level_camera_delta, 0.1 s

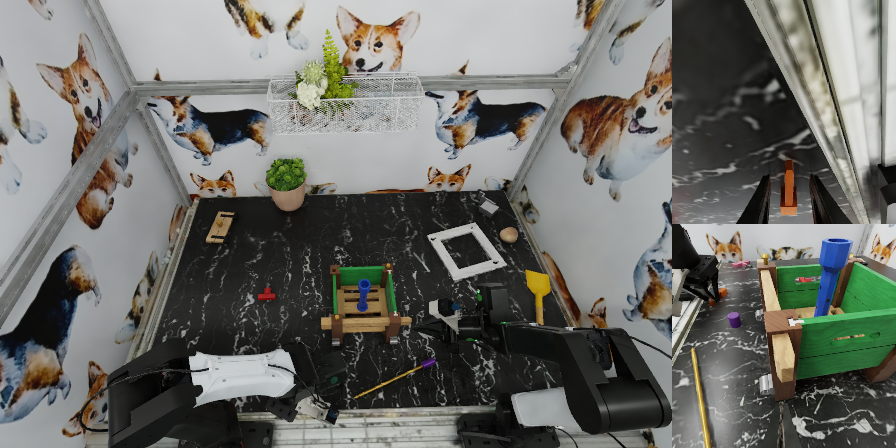R 189 808 349, -94 31 14, 15 1 99, 0. L -128 872 213, -24 96 12, -40 1 -91, 29. Camera 891, -1 76 64, 100 1 0

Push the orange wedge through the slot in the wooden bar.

R500500500500500500500 L499503502499501501499
